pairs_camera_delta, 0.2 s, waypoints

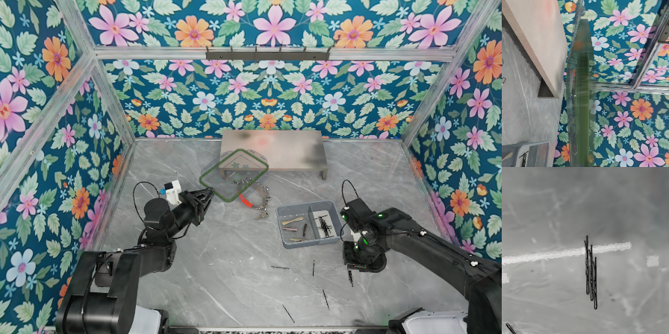R 294 283 821, 1 65 76, 99 10 -9, 28. L -117 74 845, 64 -53 56, 6 -69 -72, 11. Camera 886, 0 -63 -78

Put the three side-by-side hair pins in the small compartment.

R: position x=+5 y=+10 z=+12 rotation rx=+0.3 ry=+1.4 rz=+2.2 grip=+1 | L: position x=+1 y=+0 z=+0 rotation rx=+0.0 ry=+0.2 rz=+0.2 grip=-11
